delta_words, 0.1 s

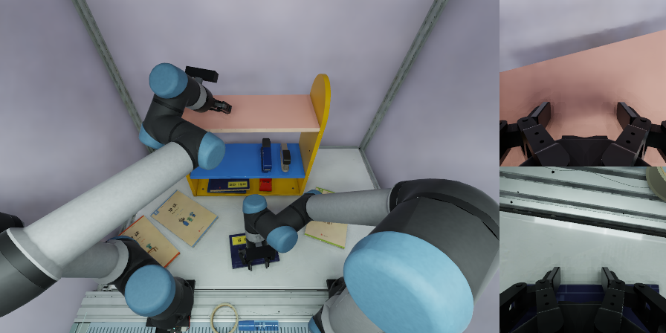R 25 874 251, 6 93 -37, -99 0 -15, 50. L -121 466 651, 23 73 65, 94 0 -33, 78. Camera 898, -1 77 64, 100 1 0

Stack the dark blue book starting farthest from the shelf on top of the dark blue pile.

R left 6 away 18 cw 1 open 1 L down 10 near 2 tipnear 1 tipleft 1 open 1
